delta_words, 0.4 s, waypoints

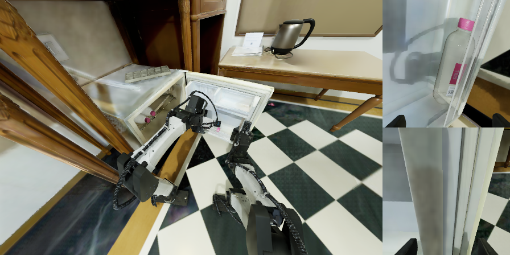R 278 488 403, 50 9 86, 87 -2 -50, 56. L 44 452 442, 37 72 59, -20 68 -71, 80. Camera 722, -4 75 66, 100 6 0

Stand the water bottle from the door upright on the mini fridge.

R left 1 up 14 away 5 tipaway 3 ccw 1 tipright 1 close 1 L right 2 up 8 tipaway 2 tipright 1 close 1
